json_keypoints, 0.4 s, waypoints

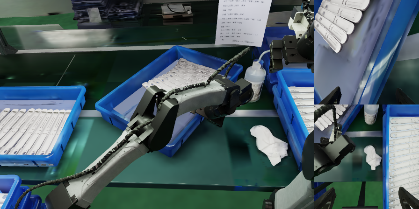R 275 -294 353, 48 0 -88, -1 -100 0, 93. L 432 -108 55, 58 32 -75, -15 -86 -48, 78. Camera -247 -25 701, 75 8 -66, 6 -100 -6
{"right": {"points": [217.5, -293.5, 458.7, 275.8, -237.4, 353.6, 274.6, -350.6, 353.4]}, "left": {"points": [362.3, -146.5, 144.7, 424.9, -150.7, 31.3, 439.2, -65.8, 78.5]}}

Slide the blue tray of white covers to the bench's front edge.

{"right": {"points": [217.5, -293.5, 458.8, 275.8, -237.3, 353.7, 274.7, -350.5, 353.5]}, "left": {"points": [335.4, -144.3, 178.4, 395.5, -143.2, 63.3, 410.1, -59.4, 114.5]}}
